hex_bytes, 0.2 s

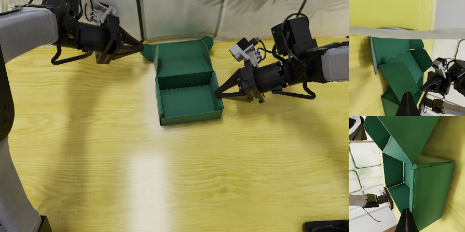R 113 565 322, -87 49 -5, 48 87 7, 0. L -81 536 431, 84 50 20, 50 -86 4, 0. Camera 635, 1 91 42, 100 -1 0

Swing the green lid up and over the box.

800800800800800800FFF8057408347D97EC7FEFFF
